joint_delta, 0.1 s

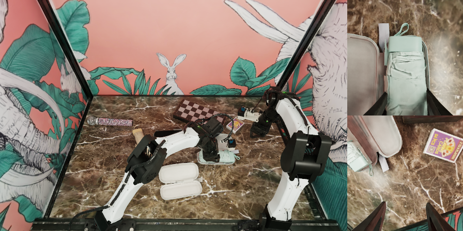R joints -7 111 101 -75 -9 -66, 390 -323 137, 8 14 -99, 86 -50 0, 60. L joints -50 134 109 -41 18 37, 305 -148 51, 0 -50 -86, -100 1 0, 49. Camera -133 55 895, 63 0 -78, 1 -100 0

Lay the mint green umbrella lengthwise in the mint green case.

R500500500500500500499 L501521502513499502486
